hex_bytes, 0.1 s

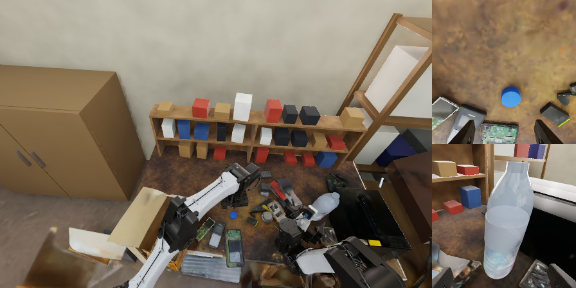R 399 759 354, 77 7 63, 63 -6 -77, 95. L 92 798 415, -1 100 8, 99 0 14, 60. Camera 881, 2 72 70, 100 -3 0

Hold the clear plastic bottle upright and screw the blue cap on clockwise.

8008008007F780B8140008058058328077E27F9610
